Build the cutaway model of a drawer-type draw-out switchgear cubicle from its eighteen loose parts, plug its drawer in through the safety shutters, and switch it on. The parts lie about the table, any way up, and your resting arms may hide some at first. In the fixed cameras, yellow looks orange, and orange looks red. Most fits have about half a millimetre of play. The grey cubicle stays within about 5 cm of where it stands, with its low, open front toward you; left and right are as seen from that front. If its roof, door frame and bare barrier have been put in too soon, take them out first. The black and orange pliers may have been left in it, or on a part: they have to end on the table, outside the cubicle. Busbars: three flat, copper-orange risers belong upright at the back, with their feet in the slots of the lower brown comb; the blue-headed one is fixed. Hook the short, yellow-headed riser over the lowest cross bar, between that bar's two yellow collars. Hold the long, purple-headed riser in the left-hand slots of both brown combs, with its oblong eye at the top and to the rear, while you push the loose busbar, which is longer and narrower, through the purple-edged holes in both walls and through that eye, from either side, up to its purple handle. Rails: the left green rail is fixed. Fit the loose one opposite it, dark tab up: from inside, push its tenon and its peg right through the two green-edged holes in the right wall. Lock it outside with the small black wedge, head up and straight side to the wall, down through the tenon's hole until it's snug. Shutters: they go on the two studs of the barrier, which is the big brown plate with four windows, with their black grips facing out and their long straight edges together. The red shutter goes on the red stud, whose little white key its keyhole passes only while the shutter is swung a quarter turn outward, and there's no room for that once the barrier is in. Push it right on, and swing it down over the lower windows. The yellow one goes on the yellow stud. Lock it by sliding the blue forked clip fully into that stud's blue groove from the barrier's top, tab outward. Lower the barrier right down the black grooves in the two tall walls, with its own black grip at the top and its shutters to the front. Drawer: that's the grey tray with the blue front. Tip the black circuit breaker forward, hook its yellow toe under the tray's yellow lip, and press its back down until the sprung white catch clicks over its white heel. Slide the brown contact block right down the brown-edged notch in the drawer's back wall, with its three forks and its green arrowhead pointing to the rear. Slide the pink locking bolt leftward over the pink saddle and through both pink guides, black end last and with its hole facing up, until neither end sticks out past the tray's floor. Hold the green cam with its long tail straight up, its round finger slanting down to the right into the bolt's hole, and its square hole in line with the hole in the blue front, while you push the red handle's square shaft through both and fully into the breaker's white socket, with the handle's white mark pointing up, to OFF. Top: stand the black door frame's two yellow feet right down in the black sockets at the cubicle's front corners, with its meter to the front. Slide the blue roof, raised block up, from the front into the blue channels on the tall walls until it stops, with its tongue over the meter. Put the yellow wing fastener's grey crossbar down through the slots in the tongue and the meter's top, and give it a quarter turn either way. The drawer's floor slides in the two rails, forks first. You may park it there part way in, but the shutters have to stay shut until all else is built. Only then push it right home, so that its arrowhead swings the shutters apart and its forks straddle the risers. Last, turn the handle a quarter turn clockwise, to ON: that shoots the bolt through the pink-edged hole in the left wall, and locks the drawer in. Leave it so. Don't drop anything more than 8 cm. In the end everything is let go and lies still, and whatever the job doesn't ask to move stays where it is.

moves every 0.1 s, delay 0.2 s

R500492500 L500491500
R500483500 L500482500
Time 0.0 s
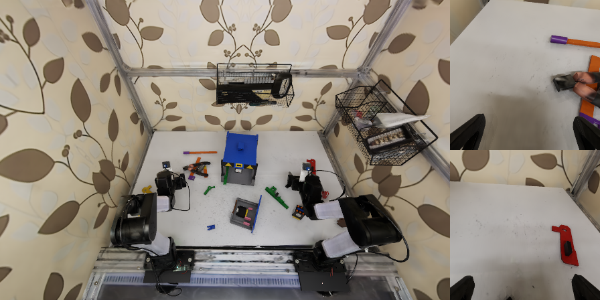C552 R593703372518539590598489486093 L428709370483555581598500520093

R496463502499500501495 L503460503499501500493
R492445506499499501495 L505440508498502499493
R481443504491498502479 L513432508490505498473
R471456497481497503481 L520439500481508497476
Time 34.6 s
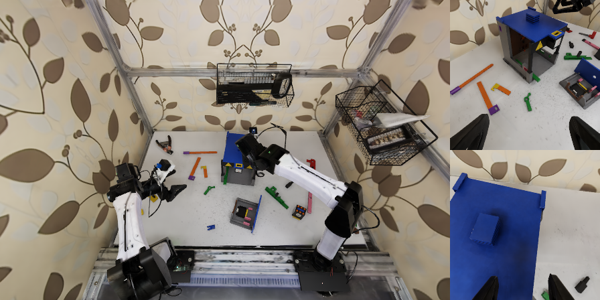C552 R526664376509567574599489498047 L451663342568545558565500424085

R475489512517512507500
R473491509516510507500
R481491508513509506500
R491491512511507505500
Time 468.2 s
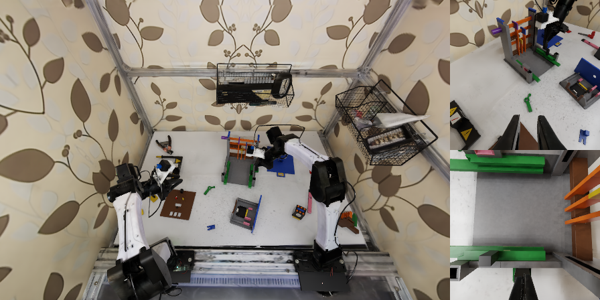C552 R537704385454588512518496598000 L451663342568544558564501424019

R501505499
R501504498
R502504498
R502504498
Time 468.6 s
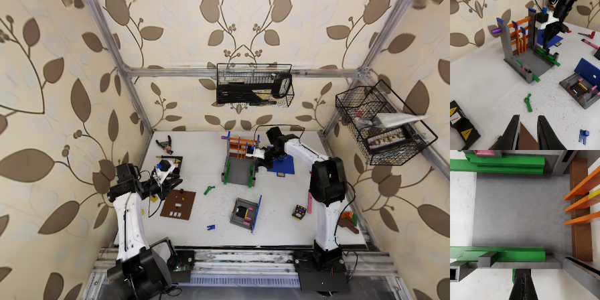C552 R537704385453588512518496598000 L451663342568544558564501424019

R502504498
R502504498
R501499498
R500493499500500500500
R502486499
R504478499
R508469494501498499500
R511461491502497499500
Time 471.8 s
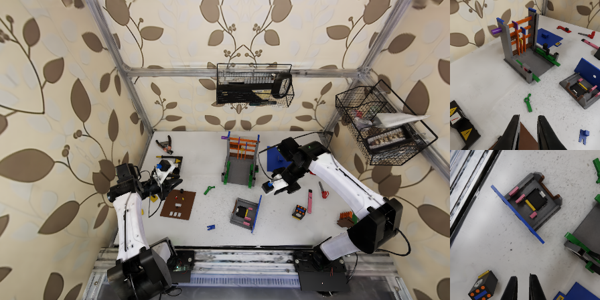C552 R548676329468594491451491586013 L451663342568544558564501424019

R498505469502476496500
R487517478501474496500
R480524485501475496500
R482521494502480497500
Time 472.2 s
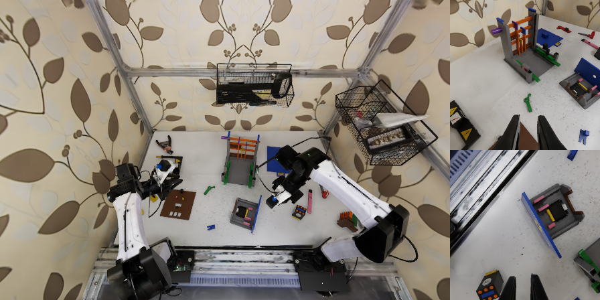C552 R547678318474595485432493573014 L451663342568544558564501424019

R480522495503481498505
R479522494504481498505
R481520493503482498500
R480523491503482498500
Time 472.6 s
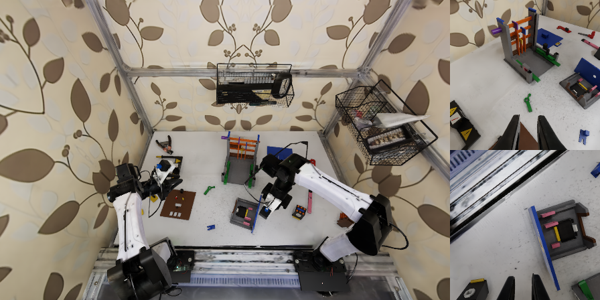C552 R540687316481596481419495558018 L451663342568544558564501424019

R481523491503482498500
R486516491503485499500
R490511493502488499500
R494507495502491500500
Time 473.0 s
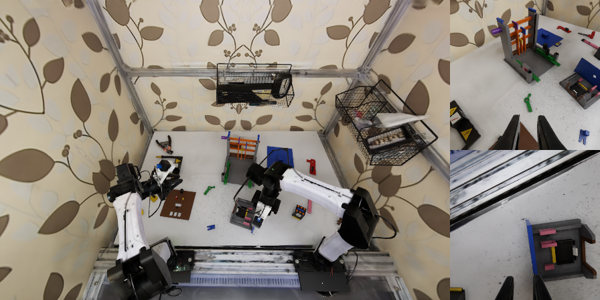C552 R533696313487597479410497543018 L451663342568544558564501424019

R495507494502491499500
R496507492501492499500
R499507493501493499500
R500507494500495499500
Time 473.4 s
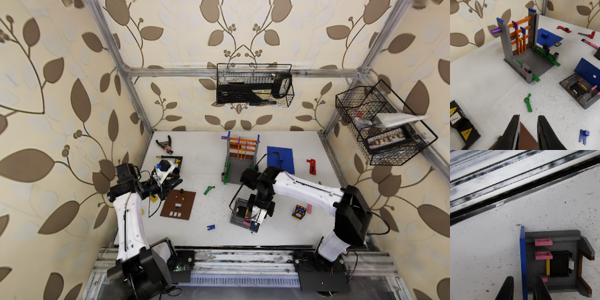C552 R530699312488597479407496537018 L451663342568544558564501424019

R501508494500496499500
R501508494500497499500
R502505495500497499500
R501503495
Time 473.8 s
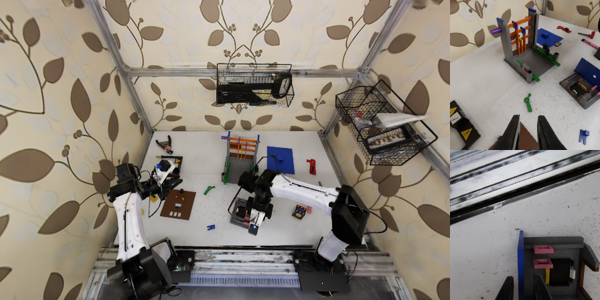C552 R530703310489597479406497535018 L451663342568544558564501424019

R501503496
R502504494
R502505494
R502505494
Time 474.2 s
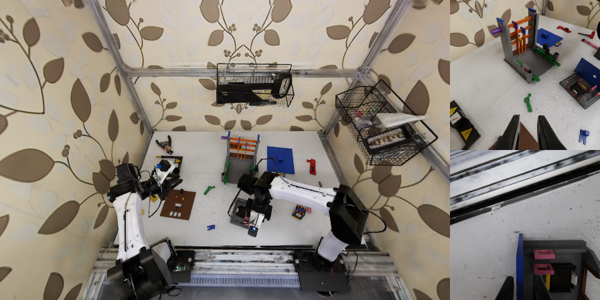C552 R529705310488597479406496534018 L451663342568544558564501424019

R502502495
R503500496
R503498497
R503497496
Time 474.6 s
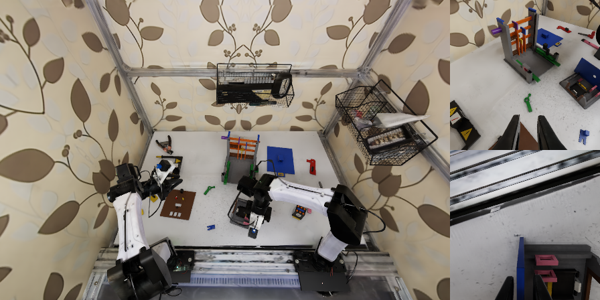C552 R529707310488597479406496534018 L451663342568544558564501424019

R504497496
R504497496
R504497496
R504497496
R503497497
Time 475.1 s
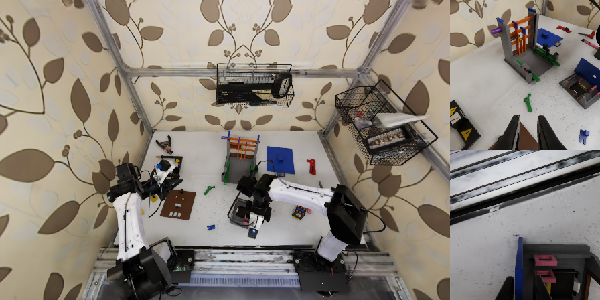C552 R529707309489597479406496533018 L451663342568544558564501424019

R502497499
R500497500
R499497501
R499498501
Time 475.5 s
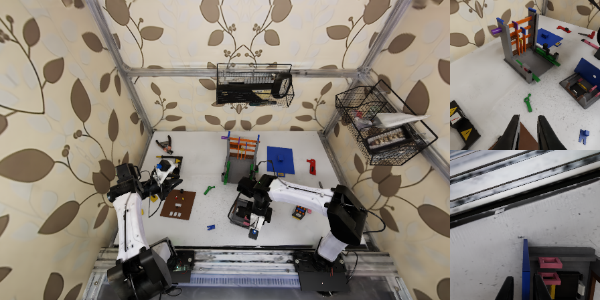C552 R530707308491597478406498533018 L451663342568544558564501424019

R498498502
R498498502
R498498502
R498498501
R498498501
R498498501
R498498502
R498498501
R498498501
R499499501
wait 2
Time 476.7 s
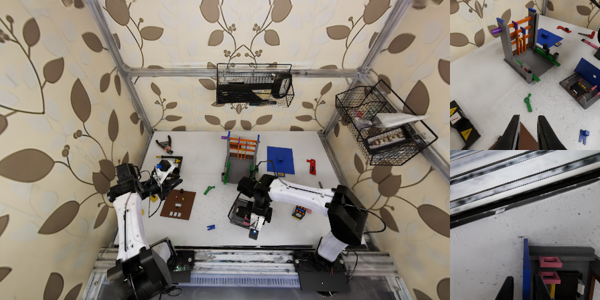C552 R530706308490597479406498533018 L451663342568544558564501424019

hold
R498508499
R497515497
R497521495
R500526493
R501525493
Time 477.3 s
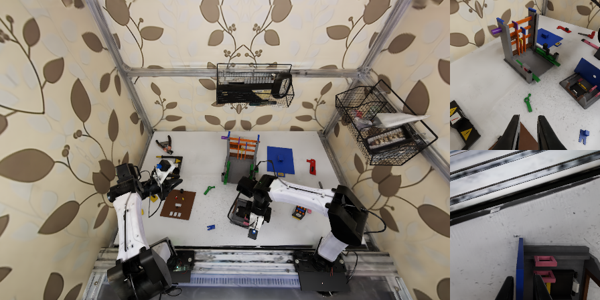C552 R528708309488597480405495532018 L451663342568544558564501424019

R501524494
R502523494498501498500
R503523494498501497500
R504519495497501497500
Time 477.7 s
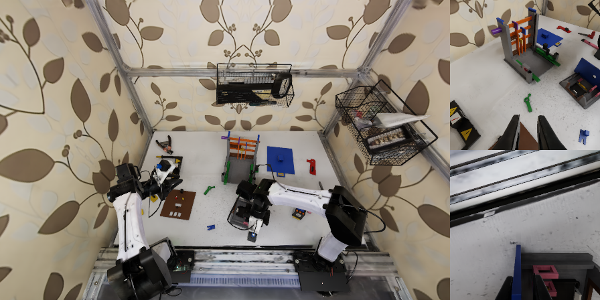C552 R528712308487597481405493532018 L451663342568544558564501424019

R503518495497501497500
R504519494497501496500
R504520493497501496500
R504519493497501496500
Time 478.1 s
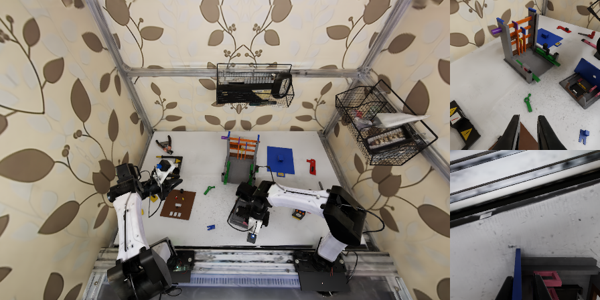C552 R527714308486597482405492532018 L451663342568544558564501424019

R505517494497501496500
R506515495497501496500
R506514495497501496482
R506514495497501496482
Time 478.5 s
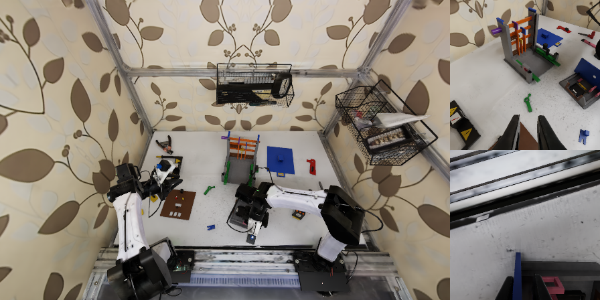C552 R527715307486597482405492531018 L451663342568544558564501424019

R506513495497501496494
R505513495497501497494
R505513495497501497494
R505513495497501497494
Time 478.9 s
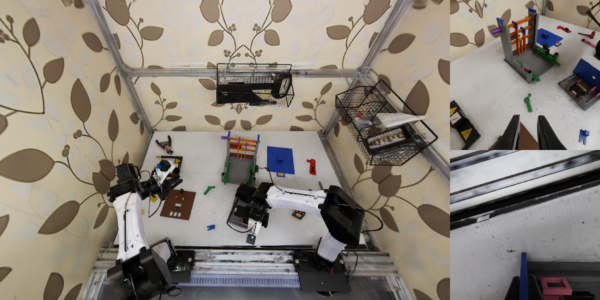C552 R527715307487597482405493532006 L451663342568544558564501424019

R505513495497501497494
R506513495497501497494
R506513495497501497494
R506513495497501496494
R506513495497501496494
R505513495497501497494
R505513495497500497494
R505513495497500497494
R505508495497500497494
R505502495497500497494
R505494495497500497494
R506485495497500497494
R500477499498506496494
R491470505500511498494
